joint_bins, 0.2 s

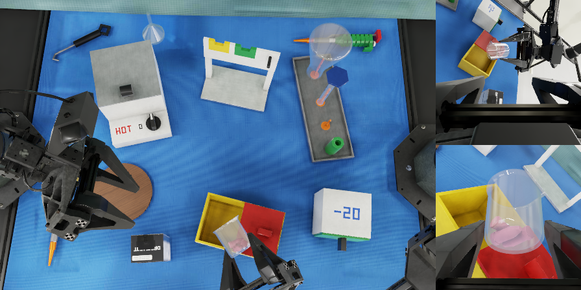R joints 46 43 -5 -68 98 96, -163 -39 114, 88 42 -20, 46 -69 56, 49. L joints -16 -32 46 -10 19 -32, -109 128 253, -28 -79 -55, -81 -12 57, 64. Camera -180 4 819, 27 0 -96, 3 -100 1

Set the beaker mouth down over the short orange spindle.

123 116 128 146 113 111 27 121 119 112 140 175 115 242
